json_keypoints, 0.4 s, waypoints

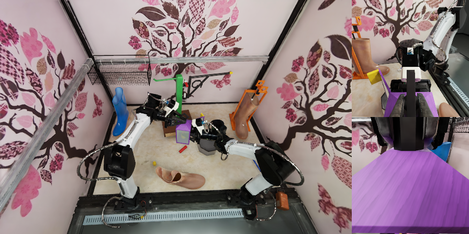R 302 15 242, 22 97 -7, 97 -22 -3, 32. L 308 24 341, -23 -97 -10, -97 22 3, 18. Camera -137 84 911, 64 -3 -77, -4 -100 0
{"right": {"points": [275.7, -101.6, 250.3, 277.0, 21.0, 242.9, 327.6, 9.3, 241.2]}, "left": {"points": [335.6, 140.0, 353.3, 290.0, 28.0, 341.6, 326.9, 19.5, 340.3]}}

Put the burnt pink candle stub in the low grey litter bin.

{"right": {"points": [276.3, -100.3, 246.2, 293.1, 18.6, 237.0, 312.6, 14.1, 236.3]}, "left": {"points": [335.7, 139.9, 353.0, 298.9, 25.9, 340.9, 318.4, 21.4, 340.2]}}
